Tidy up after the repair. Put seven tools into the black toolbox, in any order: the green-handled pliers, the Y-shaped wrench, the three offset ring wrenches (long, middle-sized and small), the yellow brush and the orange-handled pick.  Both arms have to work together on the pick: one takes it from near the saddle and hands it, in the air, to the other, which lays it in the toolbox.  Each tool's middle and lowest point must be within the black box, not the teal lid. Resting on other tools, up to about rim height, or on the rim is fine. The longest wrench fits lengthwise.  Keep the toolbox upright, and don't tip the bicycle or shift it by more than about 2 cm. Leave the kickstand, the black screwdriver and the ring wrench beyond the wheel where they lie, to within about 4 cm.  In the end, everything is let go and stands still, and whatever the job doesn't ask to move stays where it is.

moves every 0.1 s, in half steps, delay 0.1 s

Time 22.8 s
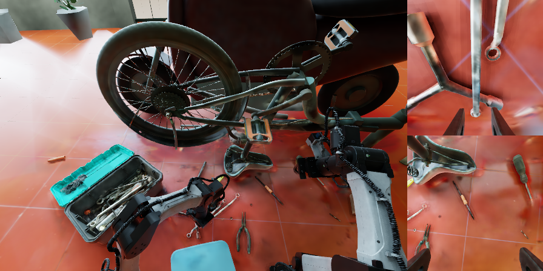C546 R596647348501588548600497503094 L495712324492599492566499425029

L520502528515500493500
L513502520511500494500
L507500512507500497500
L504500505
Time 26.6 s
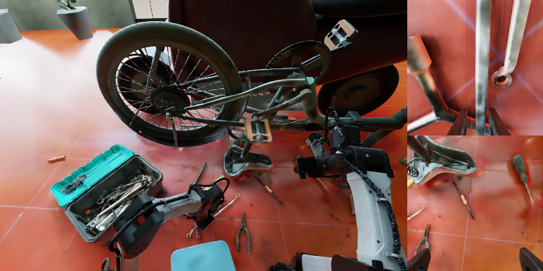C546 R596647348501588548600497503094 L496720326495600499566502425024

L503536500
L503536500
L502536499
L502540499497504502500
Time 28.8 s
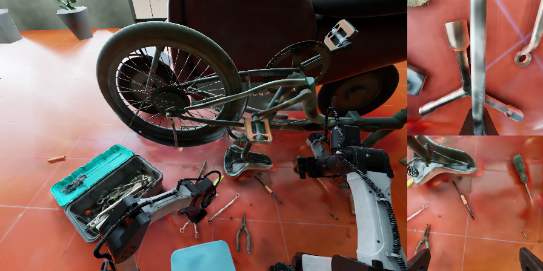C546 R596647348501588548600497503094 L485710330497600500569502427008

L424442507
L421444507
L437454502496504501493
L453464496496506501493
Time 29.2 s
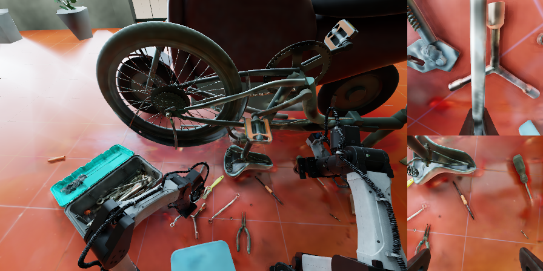C546 R596647348501588548600497503094 L475704333496600500570502429008

L468472492496506501493
L475472494497506500493
L475470497
L476468499
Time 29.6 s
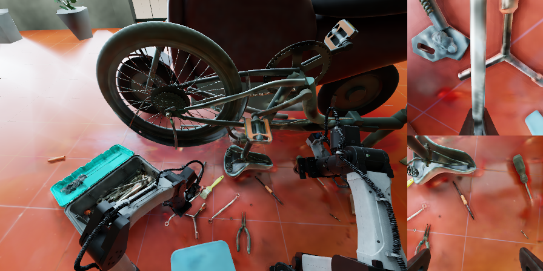C546 R596647348501588548600497503094 L472703333495600498569502428008

L480468498
L486472498
L490474497
L493476498
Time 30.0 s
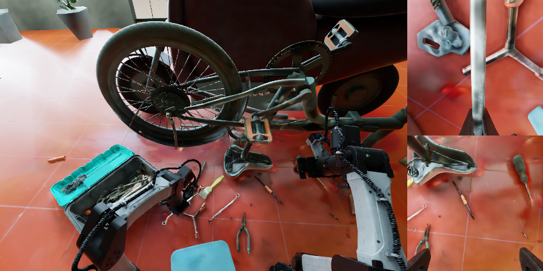C546 R596647348501588548600497503094 L471702333495600498569502428008

L493476498
L494476499
L494476499
L497478500
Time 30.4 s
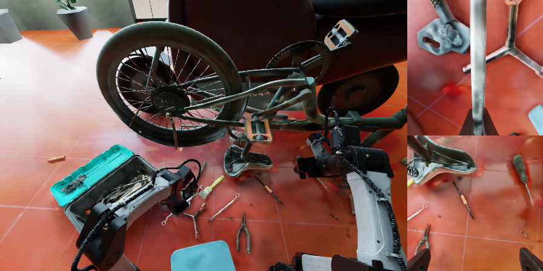C546 R596647348501588548600497503094 L470701332495600498569502427008

L501482502
L504490502
L504496502
hold
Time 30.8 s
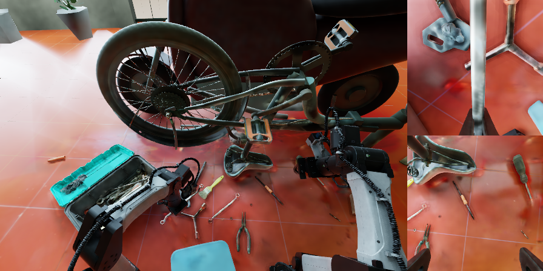C546 R596647348501588548600497503094 L470699332496600498568502427008

hold
L484490505500498500493
L465480510
L443468515500496500493
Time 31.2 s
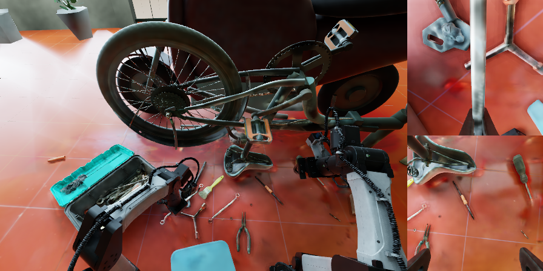C546 R596647348501588548600497503094 L468698333496600498569501428008

L431460516
L427460515500500500493
L426462510
L425468509496504501493
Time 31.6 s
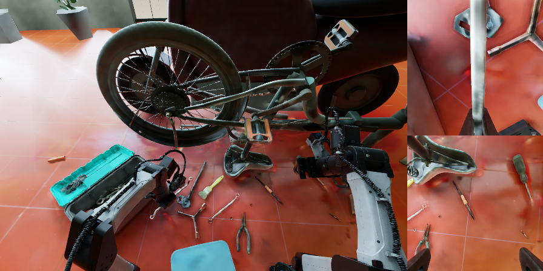C546 R596647348501588548600497503094 L454691338497600499573502431008

L425470509496504501493
L426472510496504501493
L426476510496504501493
L425480509496506501493
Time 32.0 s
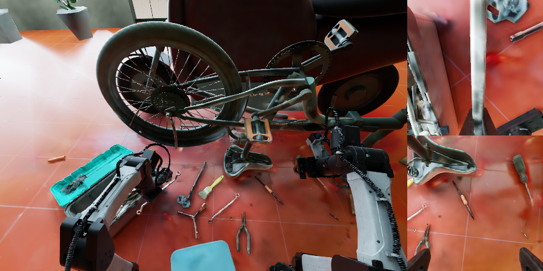C546 R596647348501588548600497503094 L443686340497600500574502433008

L423486510494506499493
L423494510493506501493
L423502513492506499493
L424516514490504500493
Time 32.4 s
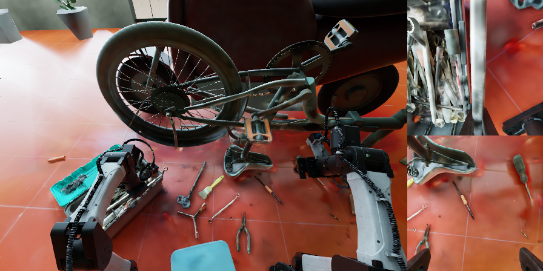C546 R596647348501588548600497503094 L429681343497600502576504435008

L423524516489504499493
L424532517489504499493
L424536520492504499493
L425542519493504498493
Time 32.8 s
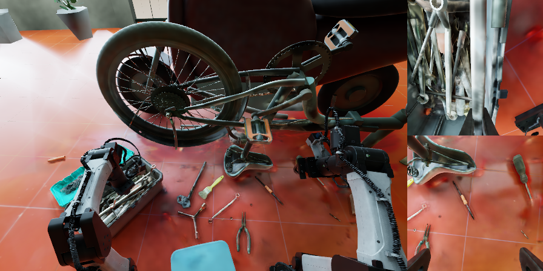C546 R596647348501588548600497503094 L415682345497600499577502436008

L425548521493504498493
L426554529
L425560534
L428566535501504502493
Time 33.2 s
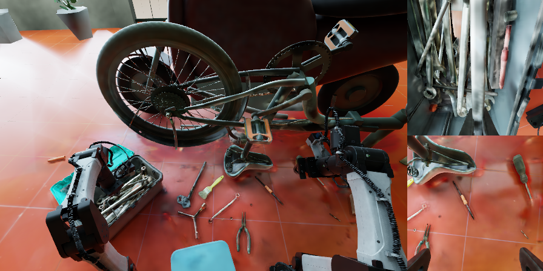C546 R596647348501588548600497503094 L402688346498600496578499437008

L428570535
L432576534
L439578533501502502493
L454570529
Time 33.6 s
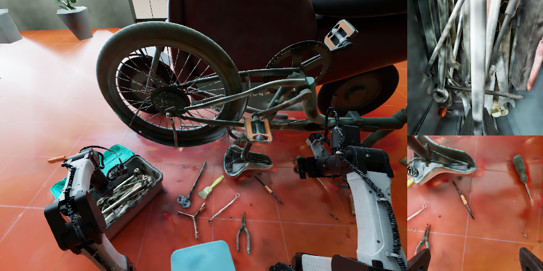C546 R596647348501588548600497503094 L392696348498600496578499438008

L467566523
L475562520
L478562515
L482566509
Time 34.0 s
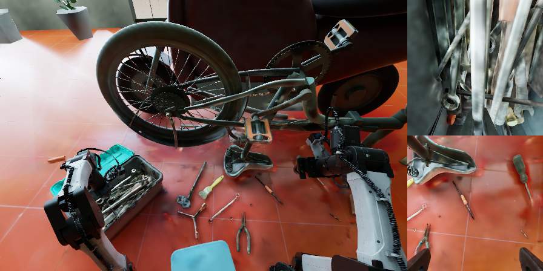C546 R596647348501588548600497503094 L388699351497600499578502437008

L488566504
L493566501
L497564500
L499564498
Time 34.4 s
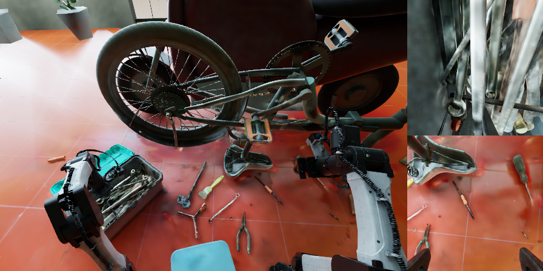C546 R596647348501588548600497503094 L387703352497600499578502437008

L498564497495500497493
L499560496495500497493
L499554496495500497493
L502548496495500497493
